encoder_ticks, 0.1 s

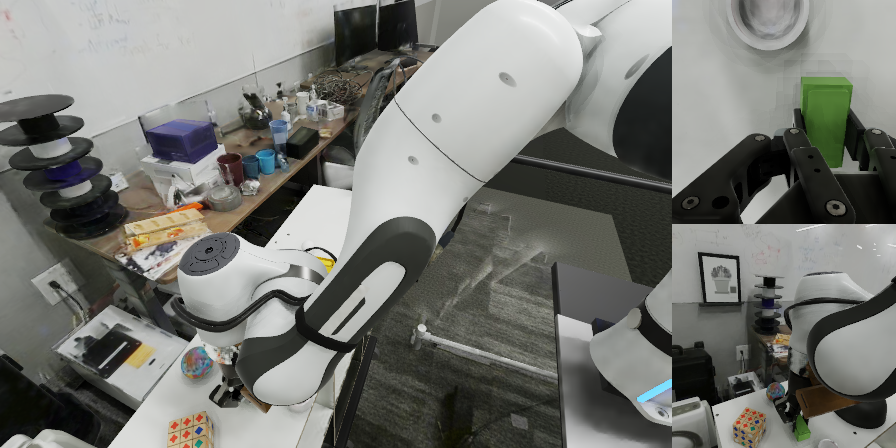R joints 27 49 -1 -95 -1 146 32, 604 305 35, 2 1 -100, 8 100 1, 32. Camera 356 477 633, 33 -70 -63, -90 -43 0
2356,2603,2042,962,2036,3705,2411,32

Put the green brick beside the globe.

2322,2594,2049,962,2032,3679,2352,17
